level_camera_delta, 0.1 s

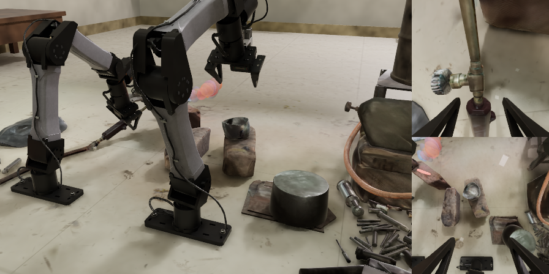R 83 250 973, 18 87 46, 93 0 -37, 92. L -280 482 1284, 6 90 42, 71 26 -66, 73. Camera 549, 0 39 92, 100 0 0

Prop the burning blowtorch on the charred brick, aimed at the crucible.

R500500500500500500501 L499498503501499498499
